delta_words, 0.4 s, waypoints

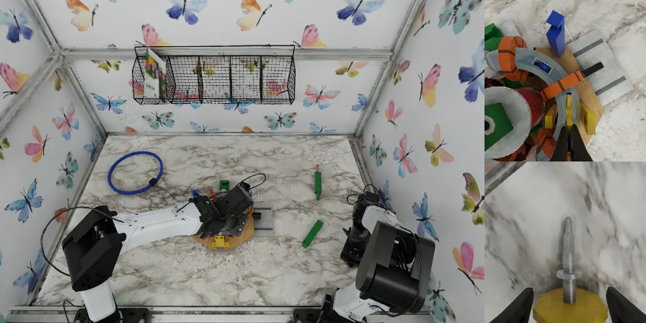R 363 856 310, 16 98 -10, -54 1 -84, 77. L -17 784 398, 25 86 44, 87 0 -50, 5. Camera 883, 0 78 63, 100 0 0

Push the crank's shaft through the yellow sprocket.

R right 0 tipaway 0 close 42 L right 0 tipaway 0 close 5
